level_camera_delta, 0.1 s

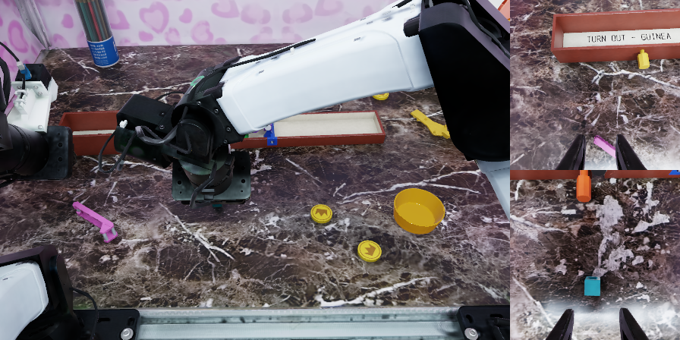R -68 484 426, -2 89 46, 100 1 2, 37. L -291 424 438, 0 76 65, 100 0 1, 28. Camera 540, -2 72 70, 100 2 0

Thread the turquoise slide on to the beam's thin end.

R494501502503501499501 L500500500500500500499
